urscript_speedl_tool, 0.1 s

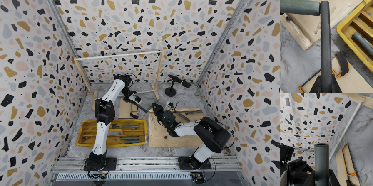R 116 726 487, -41 12 90, 28 96 0, 19. L -25 740 508, 50 84 -23, -63 17 -76, 14. Camera 894, 1 77 64, 100 -1 0

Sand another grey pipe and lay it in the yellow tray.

speedl(in_tool([0.000, 0.000, 0.000, 0.00, 0.00, 0.00]), a=5) # right
rq_move(255) # right
speedl(in_tool([0.093, -0.013, 0.061, -0.15, 0.02, 0.22]), a=5) # left
rq_move(255) # left
